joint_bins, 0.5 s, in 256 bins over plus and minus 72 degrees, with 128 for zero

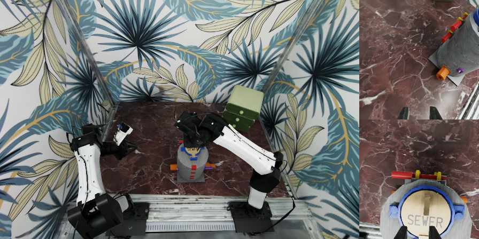R joints 59 107 124 -91 16 52, 242 -6 280, 36 8 -93, 8 -99 -6, 21. L joints 26 69 67 -79 50 61, 239 274 242, 39 -67 -64, -70 -66 26, 20. Camera -99 68 890, 61 -2 -79, -1 -100 2

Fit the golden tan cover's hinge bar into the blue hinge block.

128 129 129 127 128 128 61 129 128 126 129 129 129 60
